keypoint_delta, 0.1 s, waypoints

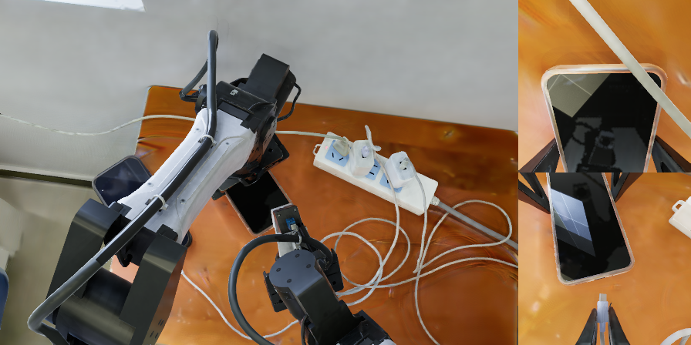R 41 830 128, -22 72 65, 95 0 32, 9. L -28 830 248, -3 100 5, 85 0 53, 79. Camera 846, 0 96 28, 100 0 0

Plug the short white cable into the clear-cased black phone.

R499487496510499506494497502 L501500500463500478533500522
